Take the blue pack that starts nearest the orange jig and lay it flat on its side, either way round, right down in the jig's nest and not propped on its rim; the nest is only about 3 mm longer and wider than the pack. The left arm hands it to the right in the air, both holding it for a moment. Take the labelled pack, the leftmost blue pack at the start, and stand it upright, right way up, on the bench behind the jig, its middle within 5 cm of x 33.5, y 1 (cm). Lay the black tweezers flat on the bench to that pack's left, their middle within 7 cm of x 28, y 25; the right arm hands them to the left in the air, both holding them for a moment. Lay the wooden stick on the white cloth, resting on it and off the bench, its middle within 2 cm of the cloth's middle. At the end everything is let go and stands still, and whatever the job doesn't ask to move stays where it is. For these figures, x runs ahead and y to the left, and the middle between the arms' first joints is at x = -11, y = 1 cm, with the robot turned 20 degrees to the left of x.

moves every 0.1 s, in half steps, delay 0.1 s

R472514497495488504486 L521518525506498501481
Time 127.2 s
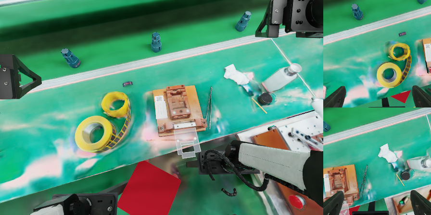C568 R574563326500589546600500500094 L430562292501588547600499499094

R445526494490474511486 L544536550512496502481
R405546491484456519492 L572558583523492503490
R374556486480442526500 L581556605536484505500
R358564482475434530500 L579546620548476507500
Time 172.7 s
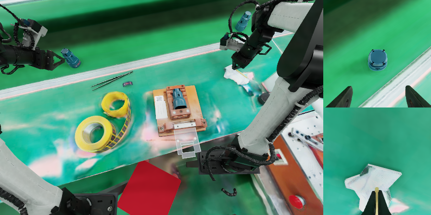C568 R584633354498600503571500570004 L398616353525577559593497464075

L501486503
L501486503
L501488503
L501488503
L502492501
L503494499
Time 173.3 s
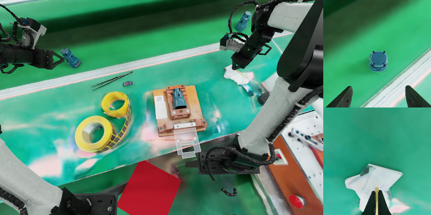C568 R584633354497600502571500570004 L398615354525576560593498463075

L503494499
L503494499
hold
hold
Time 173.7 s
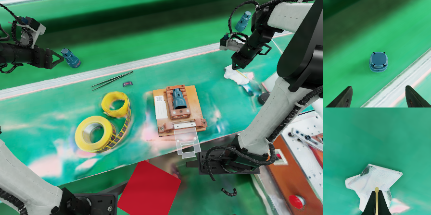C568 R584633354497600502571500570004 L398614354525576560593499463075

hold
L501504498
hold
R501506498 L509526518
R501510498 L517548541500502500500
R500512500 L521568556
R501512503 L526594568
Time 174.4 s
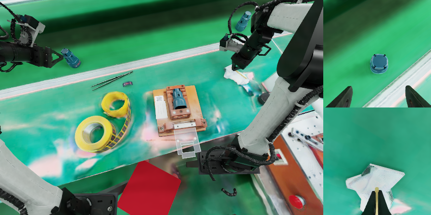C568 R584634353497600501571501570004 L399612356524574562593500463075

R503508506 L527620557492500498500
R503504508 L519624546488498496500
R503502511 L508598529489496499500
R503500511 L497570519493496501500
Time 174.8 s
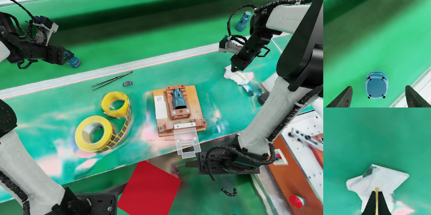C568 R584635352497600500571502570004 L403620364527574562592499461075

R503500511 L494556511493496501500
R503500511 L495554509492496503500
R503500508 L497558505492496503500
R503500506 L499564502490496502500
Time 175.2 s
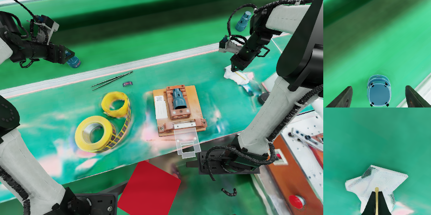C568 R584635353497600501571501570004 L403620366526573563592500462075

R502498505 L500564500489496499500
L502554496489498499500
L503532495494500499500
L501506498
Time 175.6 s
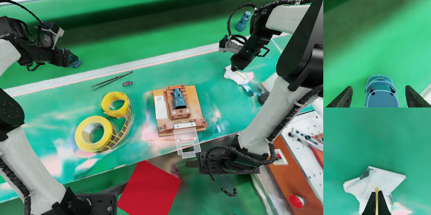C568 R584635353497600502571501570004 L403628366525576560593498463075

L500494500
L501494498
L503494499
L501494498
L501494498
L501494498
L501494498
L501494498
L501494498
L501494498
L500494500
L502494501
L500492500
L502494501
L500492500
R502500501501500498521 L500494500500500500460
R500500500501500498521 L500494500500500500460
